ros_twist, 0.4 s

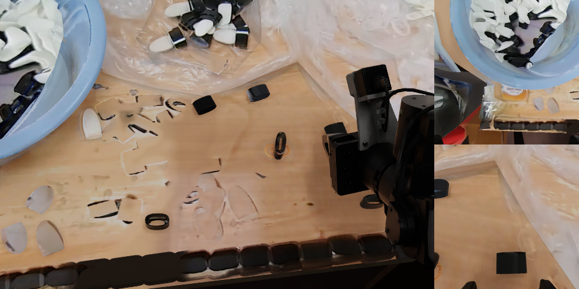R 328 -230 39, 74 11 -66, 13 -99 -1, 47. L 274 282 310, 44 2 -90, 3 -100 -1, 92. Camera 2 3 699, 45 -9 -89, -11 -99 4

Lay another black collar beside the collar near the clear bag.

right_twist: {linear: {x: 0.001, y: 0.000, z: 0.002}, angular: {x: -0.01, y: 0.00, z: 0.00}}
right_gripper: {position: 0.048}
left_twist: {linear: {x: 0.000, y: 0.000, z: 0.000}, angular: {x: 0.00, y: 0.00, z: 0.00}}
left_gripper: {position: 0.092}
